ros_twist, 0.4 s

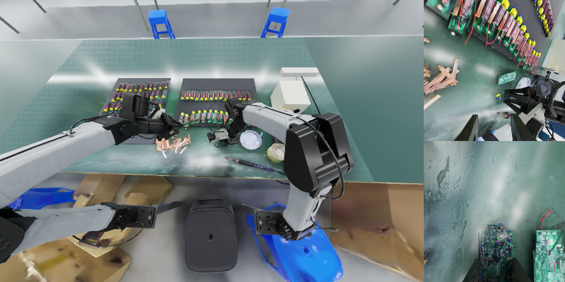R 339 -73 32, -16 39 -91, 93 36 -1, 31. L 358 125 136, 37 -59 -71, 38 -61 70, 35. Camera 94 -43 591, 41 4 -91, 3 -100 -3

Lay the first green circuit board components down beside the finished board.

right_twist: {linear: {x: 0.000, y: -0.001, z: -0.001}, angular: {x: -0.01, y: 0.00, z: 0.00}}
right_gripper: {position: 0.025}
left_twist: {linear: {x: 0.000, y: 0.000, z: 0.000}, angular: {x: 0.00, y: 0.00, z: 0.00}}
left_gripper: {position: 0.036}
